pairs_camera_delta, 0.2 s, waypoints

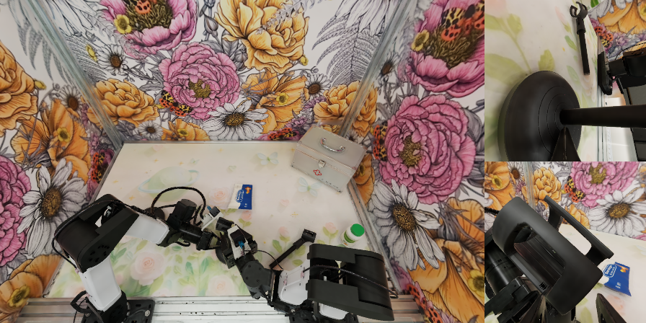R -39 228 675, -47 -61 64, 88 -38 29, 52. L -71 298 751, 89 41 18, 24 -10 -97, 0. Camera 797, 0 -65 -76

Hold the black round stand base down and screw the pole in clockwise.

R: position x=-12 y=+4 z=-11 rotation rx=+0.6 ry=-12.3 rz=-12.0 grip=+1 | L: position x=+0 y=+0 z=+0
